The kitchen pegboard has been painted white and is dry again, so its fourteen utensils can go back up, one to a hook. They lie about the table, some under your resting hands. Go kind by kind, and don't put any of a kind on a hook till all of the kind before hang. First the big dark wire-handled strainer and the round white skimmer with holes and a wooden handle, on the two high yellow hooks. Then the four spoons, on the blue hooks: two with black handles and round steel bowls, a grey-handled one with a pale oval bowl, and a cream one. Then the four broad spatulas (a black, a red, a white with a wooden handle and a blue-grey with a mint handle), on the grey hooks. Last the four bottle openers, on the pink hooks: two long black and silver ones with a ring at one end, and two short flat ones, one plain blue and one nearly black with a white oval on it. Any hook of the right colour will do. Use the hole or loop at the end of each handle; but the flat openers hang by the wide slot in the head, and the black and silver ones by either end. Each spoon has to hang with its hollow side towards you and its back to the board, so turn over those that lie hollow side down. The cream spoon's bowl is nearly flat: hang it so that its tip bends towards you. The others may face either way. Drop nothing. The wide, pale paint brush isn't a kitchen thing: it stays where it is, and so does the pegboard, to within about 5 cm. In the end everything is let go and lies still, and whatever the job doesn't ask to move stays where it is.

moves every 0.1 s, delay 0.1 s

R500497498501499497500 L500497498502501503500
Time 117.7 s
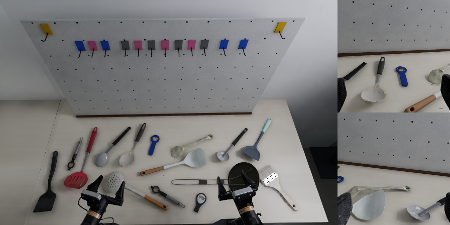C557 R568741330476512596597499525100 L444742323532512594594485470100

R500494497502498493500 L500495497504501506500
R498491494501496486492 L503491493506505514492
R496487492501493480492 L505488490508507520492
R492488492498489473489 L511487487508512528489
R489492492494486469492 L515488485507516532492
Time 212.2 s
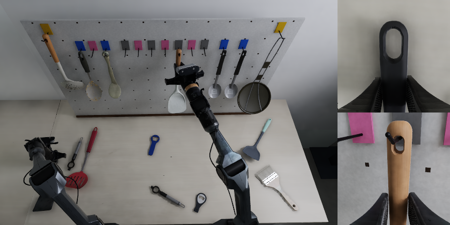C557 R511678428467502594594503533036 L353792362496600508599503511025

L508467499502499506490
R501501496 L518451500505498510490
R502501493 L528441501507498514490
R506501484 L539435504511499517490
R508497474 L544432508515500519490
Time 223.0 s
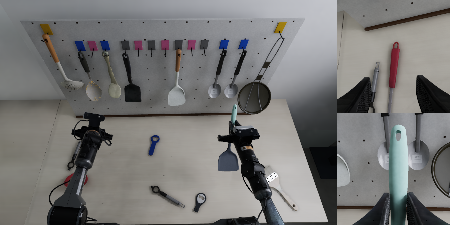C557 R567706376488515598599506512019 L416736376473578556595532501048

R451441536524499498490 L467577515469500490500
R455449546522504499490 L470576523472502487500
R459454553520508500490 L473575528476504485500
R467464557516510500490 L479566529482505485500
R473473558513511500490 L483557527486505487500
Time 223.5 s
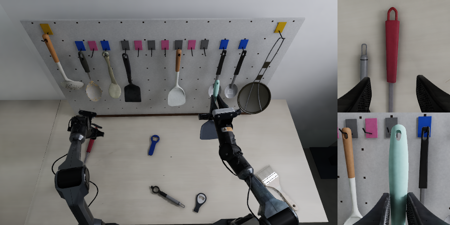C557 R545680394488481597599500513019 L400768388490597522599513490048

R482485553509510500490 L490541520491504491500
R488493547506508500490 L495530514494502494500
R493500535503505500490 L499518505496501496500
R497503526501503500490 L501511500496501498500
R499504517 L502508496496500498500
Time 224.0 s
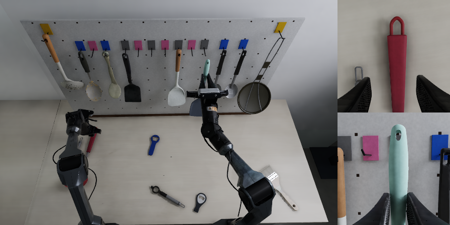C557 R539675410495473596600501505019 L397778395498598518599504487048

R501505512 L502508495496500499500
R501507509 L502509495496500499500
R500508507 L502509495497500499500
R499508506 L501507496
R499507506 L501505497
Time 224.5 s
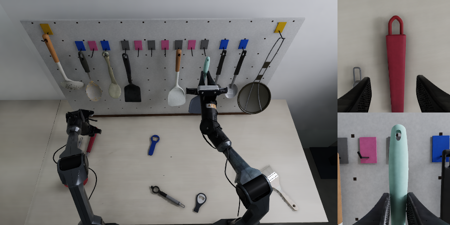C557 R539674413497472596600502504019 L397779395499599516599504487048

R499507506 L501504497
R500506505 L501503497
R500504503 L501502498
hold
hold
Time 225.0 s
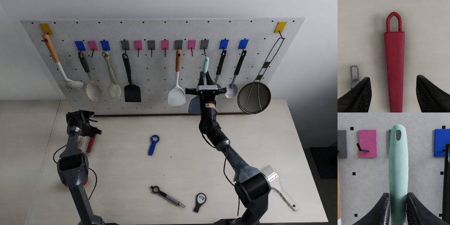C557 R539677414497474596600501504019 L397780394499599515599503487048

R501498499
R501498499
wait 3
R500500502
R500500504
R500502507
R500504510
R500505509
R499505508
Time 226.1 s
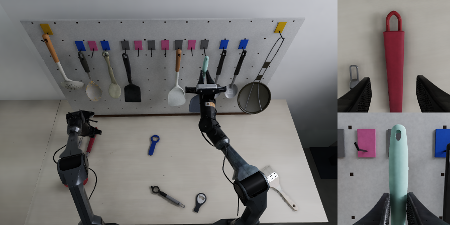C557 R539677417497473596600500503019 L397780394499599515599503487048

R499503504
R499502502
R499502501
R498502501
R498502501
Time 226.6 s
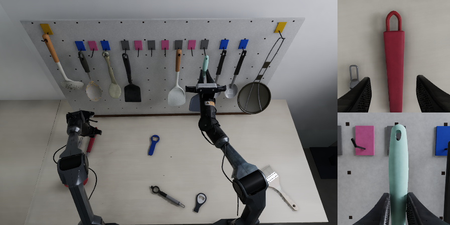C557 R539677418497473596600500503019 L397780394499599515599503487048

R498502501
R498502501
R498501501
hold
hold
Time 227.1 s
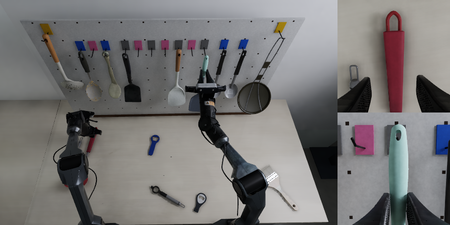C557 R539678418497473596600500503019 L397780394499599515599503487048

hold
hold
R500501501 L501505502
R501501502 L501510503
R501501504 L502522505
R501501505 L502534506
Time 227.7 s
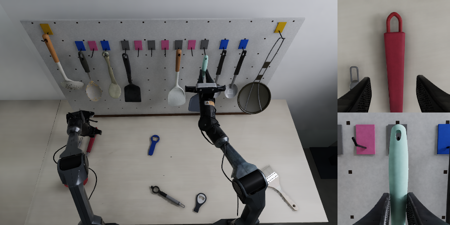C557 R538678418497473596600500503018 L397782395499599516599503487048

R501501507 L502537506
R501502508 L503534505
R502502510 L503523505
R502503511 L503514504
R501502512 L503507503
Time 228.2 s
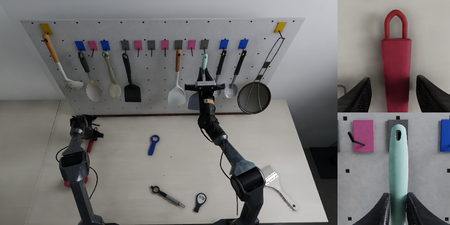C557 R538679421497473596600500503018 L397793396499599515599503487048

R501503514 L503504502
R501503512 L504503502500500500460
R502503509 L504503501500500500460
R502501505 L504503501499500500467
R501499502 L503503501499500500476
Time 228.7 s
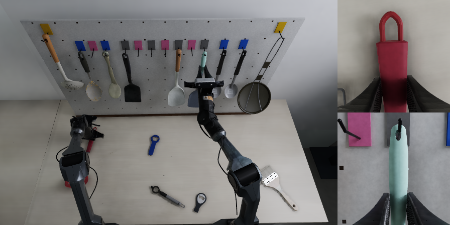C557 R538680426497474596600500503018 L397793396499599515599503487026

L503499501500500500476
L503496501500500500476
L502496500
L501497500
L500497500
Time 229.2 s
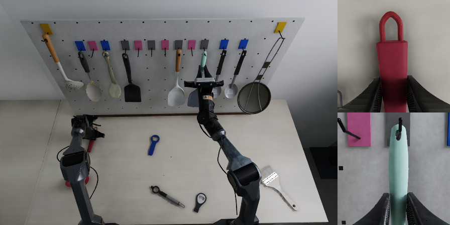C557 R538680427497474596600500504018 L398793396499599515599503487026

L499496500
L499496500
L499497500
L499497500
L499497500
L499497500
L500498500
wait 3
R501500500500501500520 L499495499
R500500500500501500520 L500491499
R500500500501500500515 L503478495501499502490
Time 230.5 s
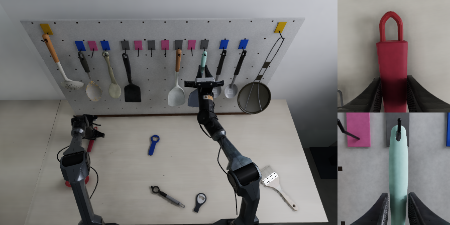C557 R538679427497473596600500503036 L398793396499599515599503487026

L505467491502498504490
R500503496 L512451485505498508490
R501504493 L519442479507498511490
R500505483 L527434476512498513490
R499502474499499500500 L533430477516499514490
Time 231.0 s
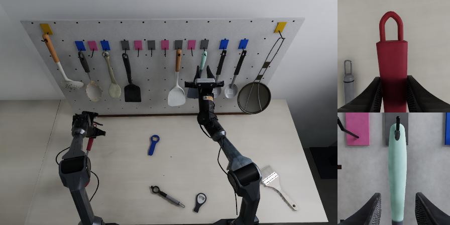C557 R539681426497474596600500503037 L403775391491598520599512490026

R497503462498496500500 L539429482521500513490
R493506455496492499500 L542429486524502511490
R489514450491487499500 L546430490526504508490
R484522449487483498500 L548430492527506506490
R477533447482479497500 L551431495528507502490
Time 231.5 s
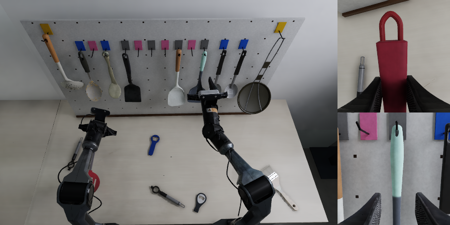C557 R539684408488482598599500512037 L423741383476583550595531496026

R473542445479477497500 L553431497529508500490
R469550442477476496500 L555432501530509497490
R468554440475477495500 L556432503529509495490
R467558438474478494500 L558433507529509493490
R467560438474479493500 L560432509529509491490
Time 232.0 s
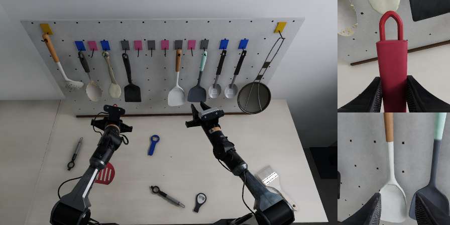C557 R530700388461509592592504539037 L443716383483560578595530498026

R468561438475479492500 L562430514529509488490
R469561438475480491500 L562429518529509487490
R469560439475480490500 L562435527527508485490
R470560440474481490500 L562443534526508485490
R473559442475482487500 L555455542522506487490
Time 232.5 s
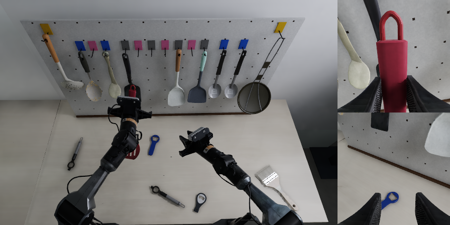C557 R517723365442543569579510560037 L467688390498527596599514498026

R475558444475483485500 L548463547520505488490
R477558447476484482500 L535474546515503492490
R478560449476485480500 L526484543511502494490
R480556453478486478500 L515492534506502498490
R481553456479488477500 L507496526503502500490
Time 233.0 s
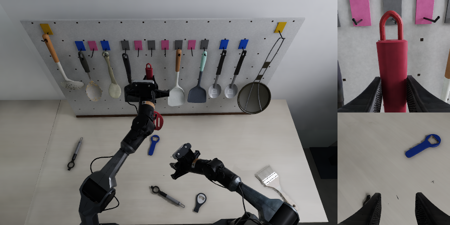C557 R505748341444576533565516574037 L483676409504504600600499496026

R483551460482489475500 L502498517
R486550462483490473500 L501498511
R489549465486491471500 L502499506
R491548468488492470500 L502500504
R494544474491494472500 L502500503
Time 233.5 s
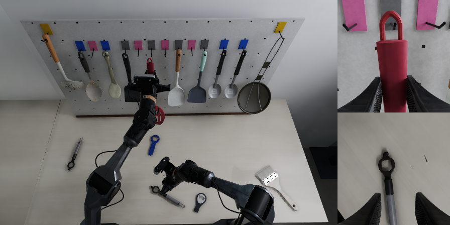C557 R498766328469595510559511580037 L483676413504503600600499496026

R497539478493495475500 L502500503
R500530484496497481500 L502500503
R502523489497498486500 L501500503
R503514493498499492500 L501501502
R504508496499500495500
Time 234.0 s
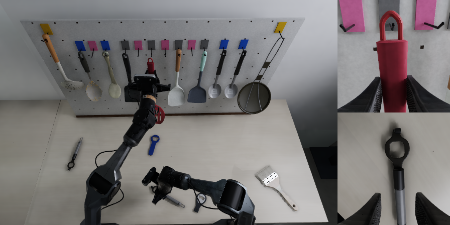C557 R495779322494600502556502583037 L484676413506503600600500494026

R505504496499500496500
R504503496499500497500
R504503496499499497500
R504503496499499497500
R504503497
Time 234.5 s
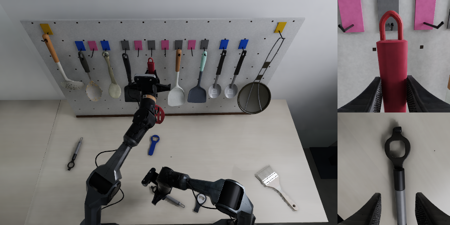C557 R496780321495600502556501583037 L484676413506503600600500494026

R502502498
hold
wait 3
R500505501500499500500 L500500503
R501511502500498500500 L500499505500500501490
R501523503500496500500 L500499508
